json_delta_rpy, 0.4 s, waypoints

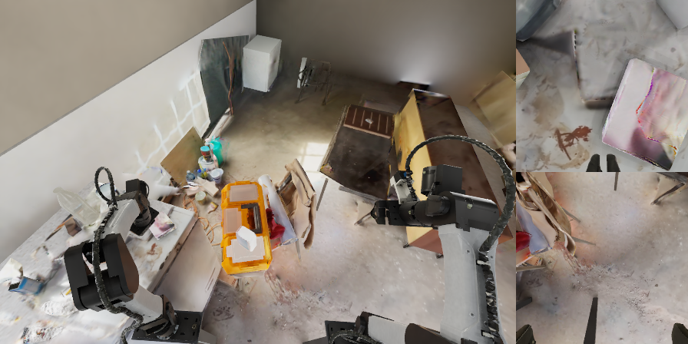R 278 -356 318, 48 -1 -88, 1 -100 1, 93. L 295 474 104, 12 30 -95, 93 -37 0, 6. Camera -59 24 865, 66 3 -75, 5 -100 1

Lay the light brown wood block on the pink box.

{"right": {"position": {"x": 0.0, "y": 0.1, "z": 0.0}}, "left": {"position": {"x": -54.0, "y": 29.3, "z": 22.8}, "rotation": {"roll": -5.6, "pitch": -12.1, "yaw": 18.6}, "grip": 0.79}}
